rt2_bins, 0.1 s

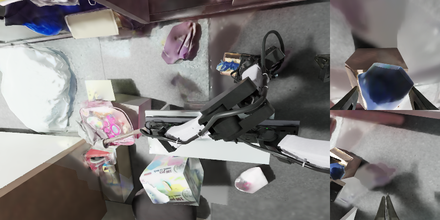R 255 -344 221, 37 33 -87, 30 -93 -23, 0. L 224 -118 108, -2 3 -100, -98 20 3, 71. Camera 280 -3 958, -27 29 -92, -7 -96 -28

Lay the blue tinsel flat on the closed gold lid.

0 128 128 128 128 128 128 254 128 127 126 128 128 128 72
